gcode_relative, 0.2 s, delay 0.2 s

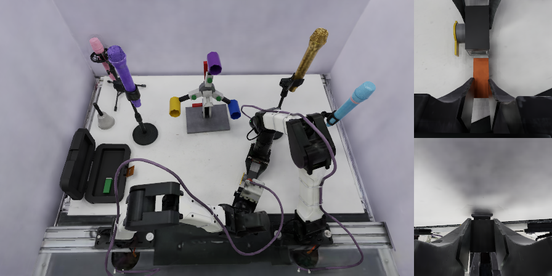R 229 -160 20, -40 17 -90, -38 -92 0, 32. L 127 -121 37, 80 -33 -50, -39 -92 -1, 22. Camera -157 12 948, 51 1 -86, -1 -100 -1

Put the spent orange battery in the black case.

T1 G91 G1 X0.9 Y-0.1 Z0.3 A0.0 B0.0 C-0.2 S0.5
T2 G91 G1 X0.0 Y-0.4 Z1.0 A0.0 B0.0 C0.0 S0.0
